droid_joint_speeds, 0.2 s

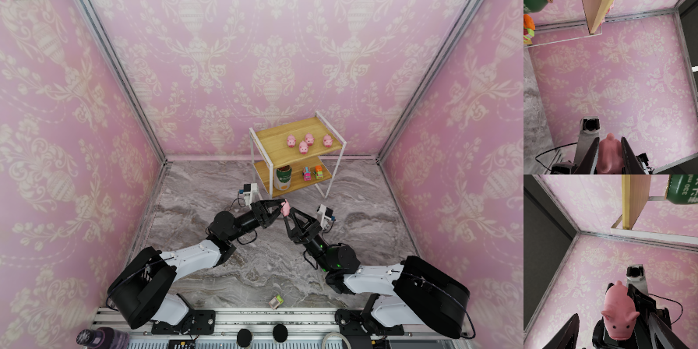R joints 51 81 18 87 7 84, 248 -39 290, 67 62 40, 33 23 -91, 65. L joints -39 85 36 64 26 -87, 279 -15 297, 40 -89 23, -24 14 96, 21. Camera -101 42 906, 63 1 -77, 0 -100 -1

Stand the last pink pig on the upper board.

[-0.01, 0.00, -0.01, 0.01, -0.01, 0.00, 0.31, 0.00, 0.00, 0.00, 0.00, 0.00, 0.00, 1.00]
